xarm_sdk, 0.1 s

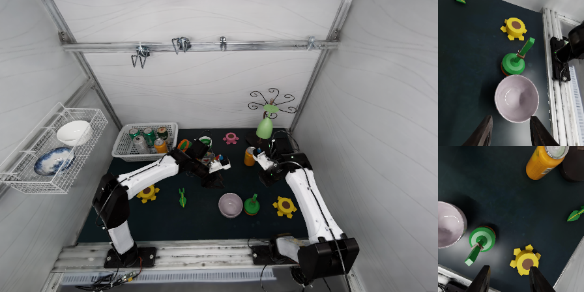R 254 -267 218, 36 9 -93, 50 -86 11, 41. L 250 -76 181, -15 -73 -67, -96 -5 28, 40. Camera -135 -60 882, 65 -1 -76, -2 -100 0
right.set_servo_cartesian([254.1, -267.0, 218.0, 173.1, -20.5, 32.5])
right.set_gripper_position(389)
left.set_servo_cartesian([250.0, -75.6, 181.0, 157.5, -43.8, -70.9])
left.set_gripper_position(383)

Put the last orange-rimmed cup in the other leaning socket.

right.set_servo_cartesian([254.9, -302.1, 279.4, 174.7, -35.9, 9.5])
right.set_gripper_position(399)
left.set_servo_cartesian([237.9, -142.3, 170.7, 175.4, -58.5, -99.7])
left.set_gripper_position(388)
